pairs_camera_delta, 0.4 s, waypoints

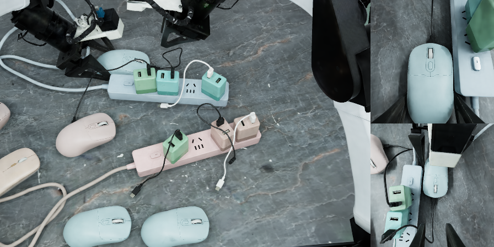R -32 -160 803, -52 41 75, -1 -88 47, 25. L -156 -122 887, 69 41 60, -6 86 -51, 64. Camera 724, 0 -50 -87

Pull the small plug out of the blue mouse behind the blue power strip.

R: position x=+0 y=+1 z=+0 rotation rx=-0.2 ry=-0.1 rz=-0.1 grip=+1 | L: position x=+4 y=-29 z=-38 rotation rx=+1.2 ry=+3.7 rz=-5.0 grip=-41
